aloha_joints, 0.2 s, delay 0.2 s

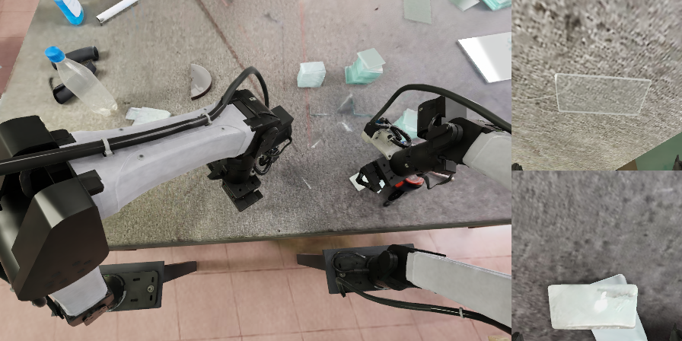R joints -14 80 42 -44 -7 -38, 232 -337 50, 17 9 -98, 42 -91 -1, 92. L joints -53 120 92 -77 0 5, 203 33 65, -14 20 -97, -84 -54 1, 92. Camera 60 -3 574, 35 -5 -94, -6 -100 3
[-0.921, 2.094, 1.606, -1.340, 0.005, 0.084, 1.00, -0.248, 1.391, 0.725, -0.773, -0.123, -0.671, 1.00]

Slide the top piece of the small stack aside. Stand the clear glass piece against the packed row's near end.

[-0.944, 2.164, 1.664, -1.342, -0.019, 0.124, 1.00, -0.241, 1.397, 0.720, -0.760, -0.125, -0.677, 1.00]
